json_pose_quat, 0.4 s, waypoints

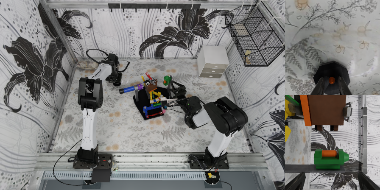R 384 -125 151, 88 48 2, -2 0 100, 85. L 518 229 21, 25 -5 -97, -15 -99 1, 21. Camera -125 39 903, 52 1 -86, 0 -100 -1
{"right": {"position": [0.384, -0.125, 0.151], "rotation": [0.368, 0.353, 0.605, 0.611], "gripper": 0.085}, "left": {"position": [0.518, 0.229, 0.021], "rotation": [0.014, 0.989, -0.075, 0.128], "gripper": 0.021}}

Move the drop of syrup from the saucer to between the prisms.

{"right": {"rotation": [0.366, 0.350, 0.608, 0.612], "gripper": 0.086}, "left": {"position": [0.518, 0.229, 0.020], "rotation": [0.014, 0.989, -0.076, 0.129], "gripper": 0.020}}
